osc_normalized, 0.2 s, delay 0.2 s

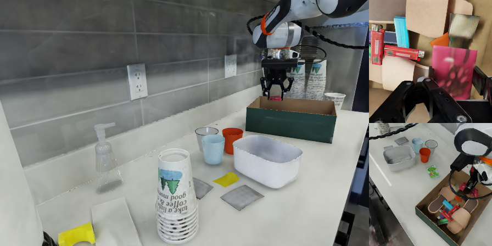R 629 -411 132, -2 -1 -100, 89 45 -2, 48. Camera 84 534 373, 75 -58 -32, -62 -79 -4

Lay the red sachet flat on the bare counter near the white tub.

[0.001, -0.003, 0.002, 0.000, 0.000, 0.000, 0.19]
